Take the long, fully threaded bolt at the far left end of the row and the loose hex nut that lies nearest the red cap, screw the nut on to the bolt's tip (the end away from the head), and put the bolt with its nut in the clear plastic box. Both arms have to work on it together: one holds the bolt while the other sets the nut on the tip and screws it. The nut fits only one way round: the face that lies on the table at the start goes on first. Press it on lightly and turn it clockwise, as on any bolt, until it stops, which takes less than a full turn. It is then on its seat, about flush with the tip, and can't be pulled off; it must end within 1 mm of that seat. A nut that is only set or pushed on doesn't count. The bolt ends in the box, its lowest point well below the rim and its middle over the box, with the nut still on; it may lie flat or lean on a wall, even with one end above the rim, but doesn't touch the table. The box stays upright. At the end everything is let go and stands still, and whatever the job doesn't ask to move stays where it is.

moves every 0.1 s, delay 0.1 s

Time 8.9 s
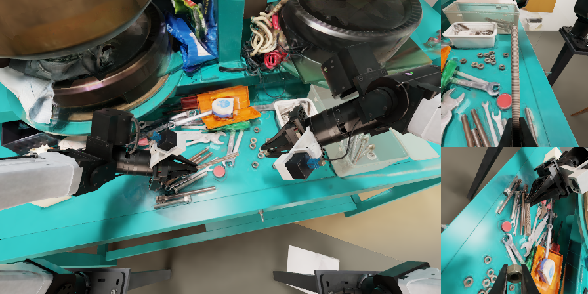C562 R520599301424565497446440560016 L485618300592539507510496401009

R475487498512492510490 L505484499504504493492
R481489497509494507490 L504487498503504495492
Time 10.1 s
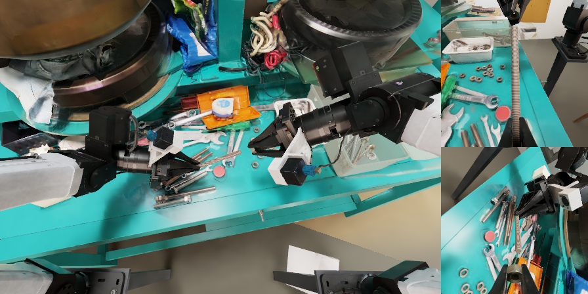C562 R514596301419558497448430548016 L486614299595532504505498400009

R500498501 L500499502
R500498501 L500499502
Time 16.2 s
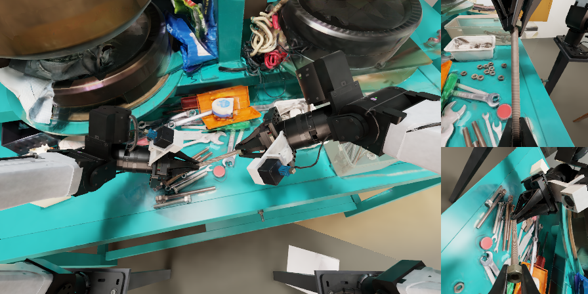C562 R507599301419558500454436561016 L486615300594533505507498400009

R499502497434546500490 L501498500
R500501497432547500490 L501498499
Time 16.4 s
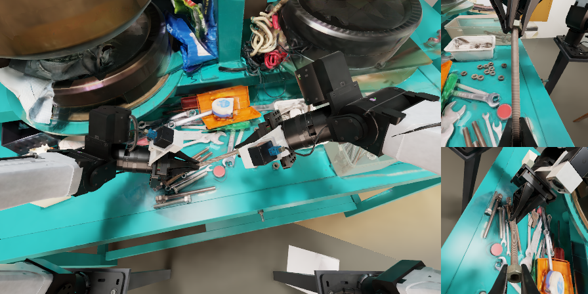C562 R507599301419558500468457584016 L486615300594533506507498400009

R500501497431548500490 L501498499
R500500496431548500490 L501498499
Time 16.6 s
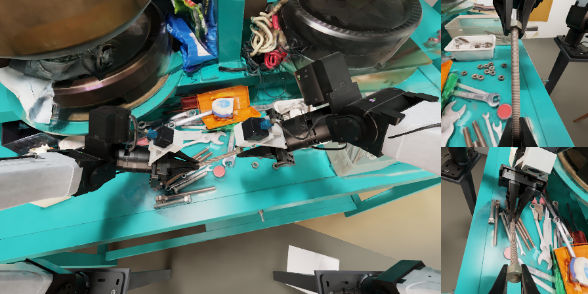C562 R507599301419558500489486598016 L486615300594533506507498400009

R499500496431549500490 L501498499
R499500496431549500490 L501498499
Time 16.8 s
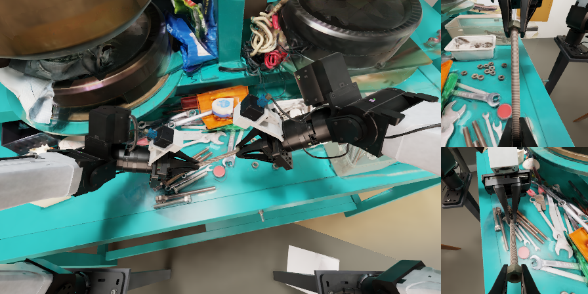C562 R507599301419558500512518598016 L486615300594533506507498400009

R499499496431549500490 L502498499
R499499496431549500490 L502498499
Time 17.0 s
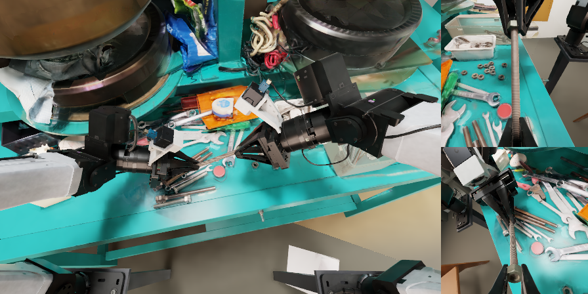C562 R507599301418558500534548581016 L486615300594534506507498400009

R499498496431549500490 L502497499
R500498497431548499490 L501498499
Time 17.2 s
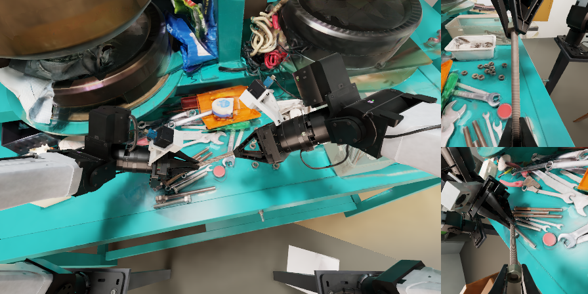C562 R506599301418558500550570551016 L486615300594533506507498400009

R500498497432548499490 L501498499
R500498498431549499490 L501498499
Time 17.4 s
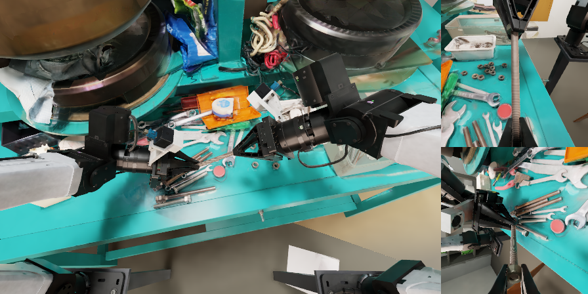C562 R506599301419558500557581515016 L486615300594533506507498400009

R500498499431549499490 L501498500
R500498499431549499490 L501498500
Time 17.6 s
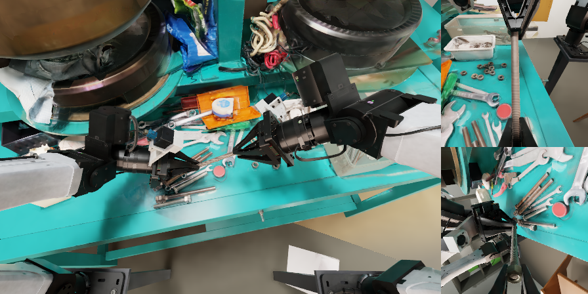C562 R506599301419558500556579475016 L486615300594533506507498400009

R499497500431549499490 L501497501
R499498500439543499490 L501497501
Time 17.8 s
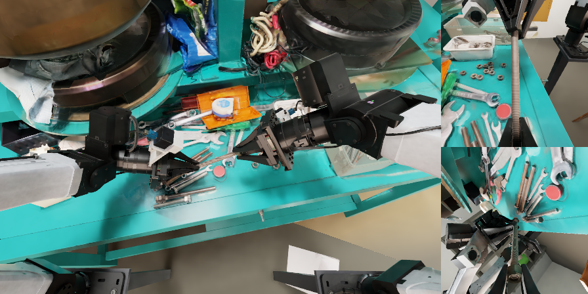C562 R506599301419558500547565440016 L486615300594533505507497400009

R500498501445539499490 L501498502
R500498501461528499490 L501498502
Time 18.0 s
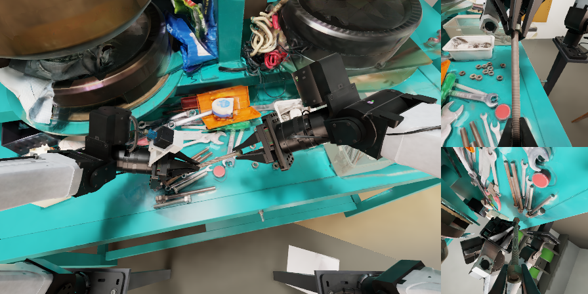C562 R506599301419559500533545417016 L486615300594533505506497400009

R500498501475518499490 L500498502
R503495502484512499490 L500499502
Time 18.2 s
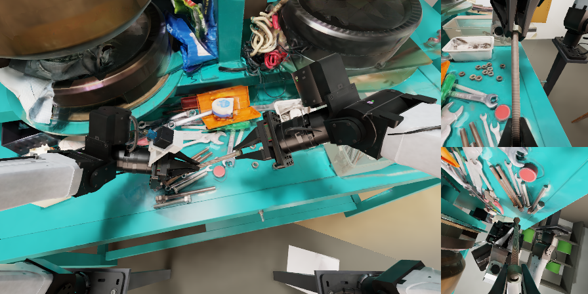C562 R506600300419559500523531407016 L486615299594533504506497400009

R506493501488509499490 L500499503
R506493502491507500490 L500499503
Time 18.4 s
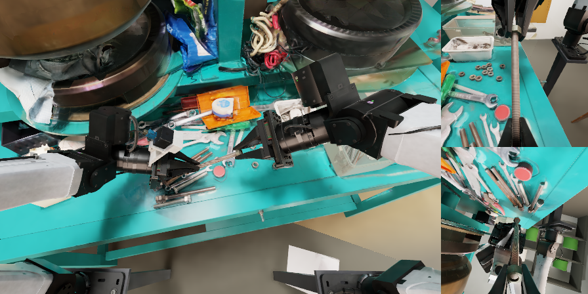C562 R506599300419559499519525405016 L486614299595532504506497400009

R505494502493505500490 L500500503
R505494502495505500490 L500500503
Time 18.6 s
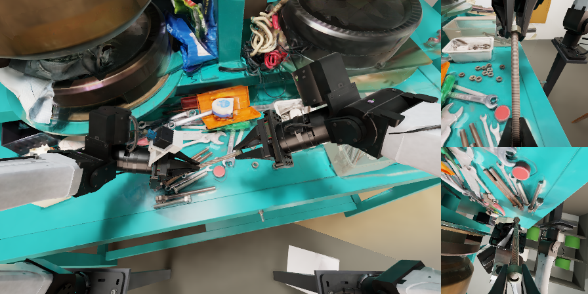C562 R506599300419559499518523404016 L486614299595532504505497400009

R505494502495504500490 L500500503
R505494503496504500490 L500500503
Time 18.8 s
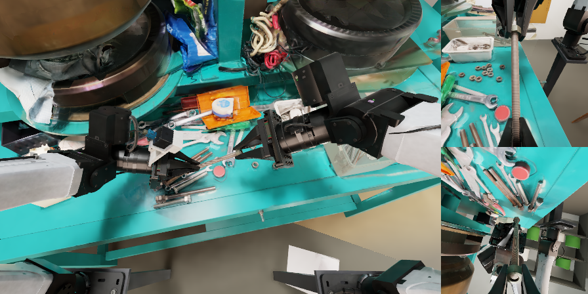C562 R506599300419559499517523404016 L486614299595532504505497400009

R505494503496504500490 L500500503
R504494503496504500490 L500500502
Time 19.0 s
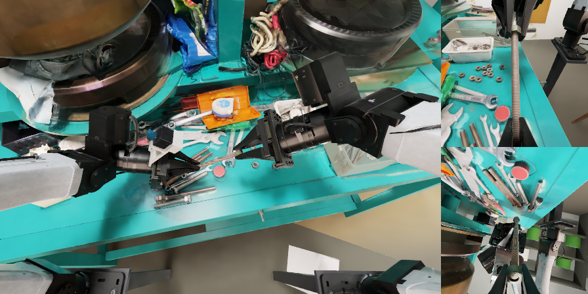C562 R506599300419559499517522404016 L486614299595532504505497400009

R503495502497503500490 L499501502
R503497501 L499502501
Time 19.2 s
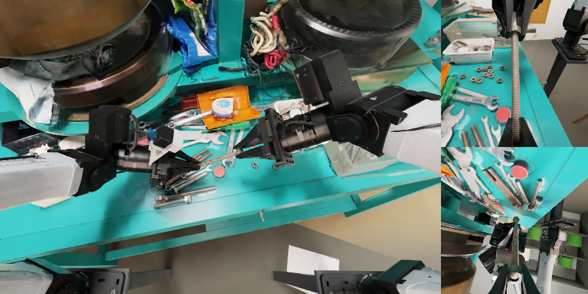C562 R507599300419559499516521403016 L486614300595532504505498400009

R502498501 L498503501
R502498501 L498503500
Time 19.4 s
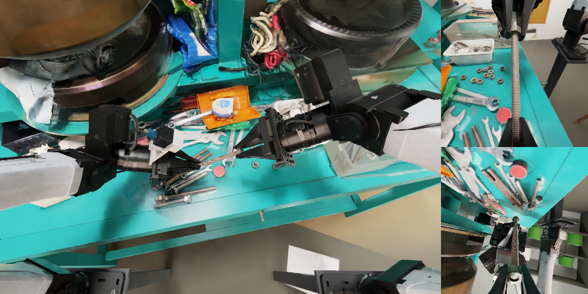C562 R507598300419559499516519403016 L487613300595531504505499400009

R501498501 L498503500
R501498502 L498503500
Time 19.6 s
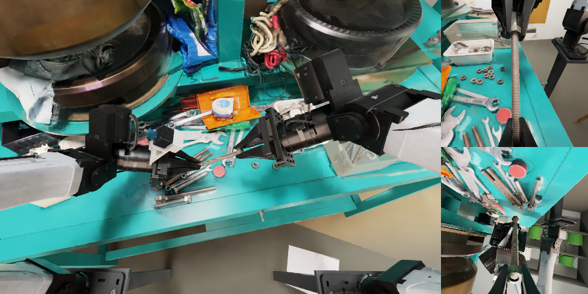C562 R507598300419559498515519403016 L487613300595531504505500400009

R501499501 L498503500
R501499501 L498503500
R501499502 L498503500
R501499501 L498503500
R501499501 L498504500
L498504500
L498504500
L499504500
L498504500498499501530
L499504500499499501530
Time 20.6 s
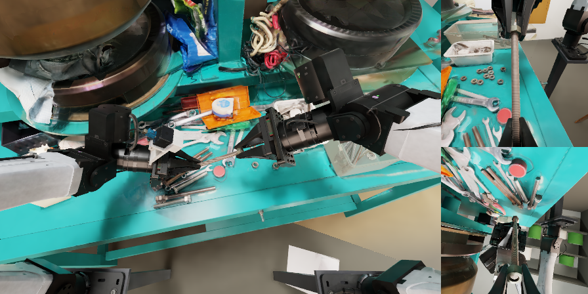C562 R507598300419559498515518403016 L487613300595531504505500400012

L498505500497499501523
R497496501504498502490 L499507498495499501500
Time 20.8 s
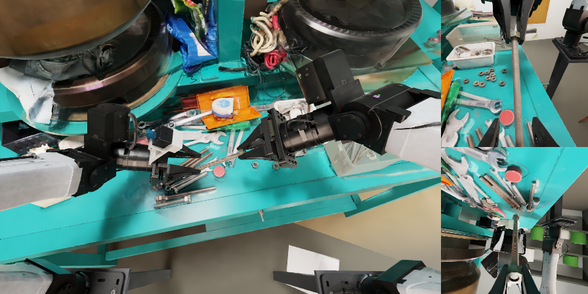C562 R508599300421561499512514402016 L487612300595530505504504400037

R496496500505497503490 L498508498494499502500
R496496500505497503490 L499508497494499502500
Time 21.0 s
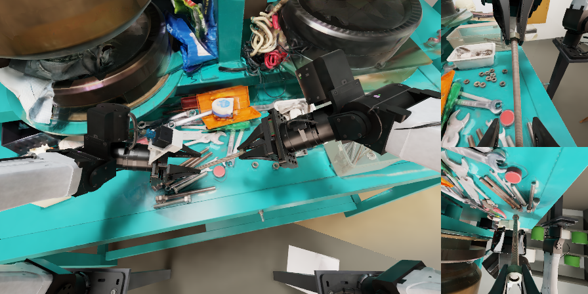C562 R508599300421561499512513402016 L487612300595530505504504400037

R506486500510495501490 L497504497494499502500
R516477500513494500490 L497500496495499501500
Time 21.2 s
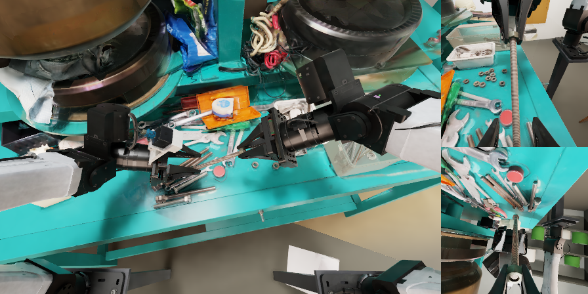C562 R508599301420560500512515402016 L487612300595531505504503400037

R531468502522492495490 L495491496496499501500
R541462506530489491490 L493483496
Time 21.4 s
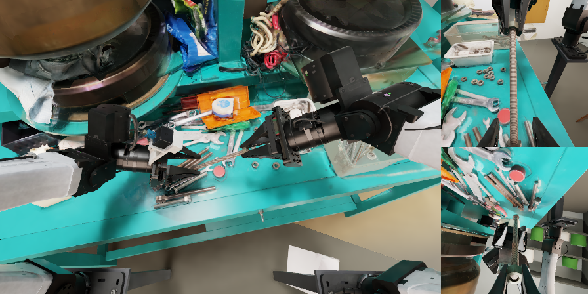C562 R511596301421561502513520403016 L487613300595531504504501400037

R548465508538486485490 L491477496
R552472508541484480490 L491475496
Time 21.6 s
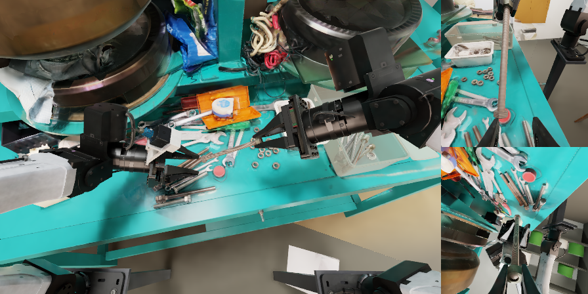C562 R517589303422562509516534407016 L486610299595532505505501400037

R555480508543482476490 L492481495
R557483509544482474490 L494485493497501500500
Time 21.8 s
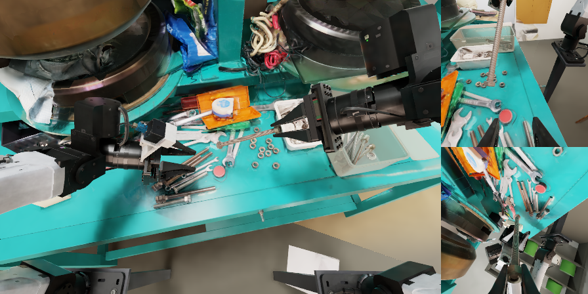C562 R525583305426565519524551417016 L484606299595532506506501400037

R558484511542479470490 L496491494497502500500
R559484512540477466490 L498494494498502499500
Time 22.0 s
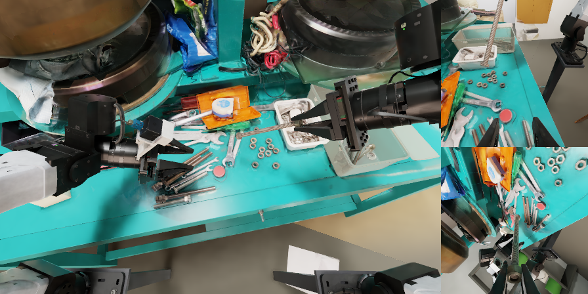C562 R534580307433568528534563430016 L484604299594532506507501400037

R559485514537475462490 L499495496
R560488513534475460490 L499495496
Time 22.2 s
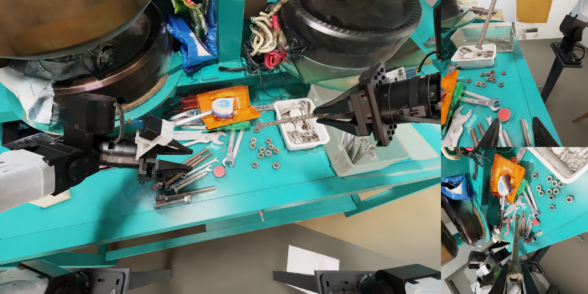C562 R543576309440571537549569446016 L483604299594533506507499400037

R562494512531474458490 L499495497
R563497513530473457490 L499495497
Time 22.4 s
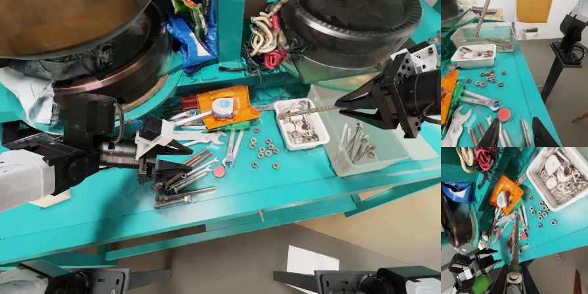C562 R552574312450575544565566462016 L483604299594533506506499400037

R566504514525471454490 L499495497
R568509516521470452490 L500496498
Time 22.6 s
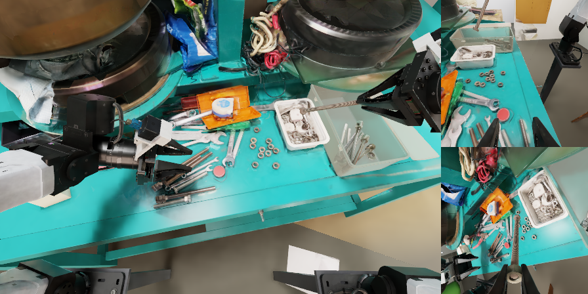C562 R562574314460577549579556476016 L483604298594532505506499400037

R566516518517470450490 L500497499
R563523522515470450490
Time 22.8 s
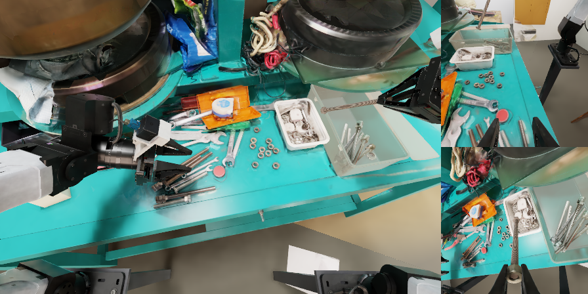C562 R573576315471580553591540491016 L483603298595532505505499400037

R547538529510476461490
R534549535506482473490
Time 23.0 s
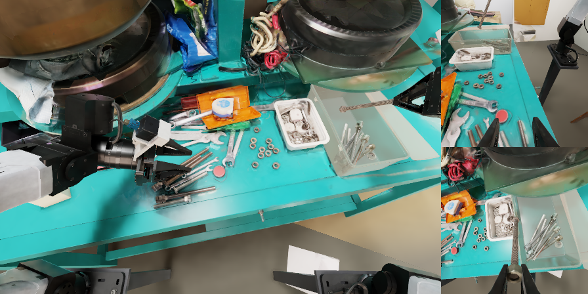C562 R581579317482581556598520504016 L483603297595531504505499400037

R518553540504488484490
R510552542505493489490
